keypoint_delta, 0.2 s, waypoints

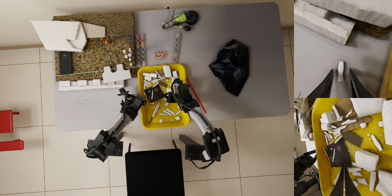R 116 1297 99, -62 74 26, 77 63 3, 0. L -122 1327 86, -22 83 52, 88 -6 47, 35. Camera 1347, 0 100 6, 100 0 0

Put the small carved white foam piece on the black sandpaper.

R500500500500500500500500500 L496508498506502499498502497
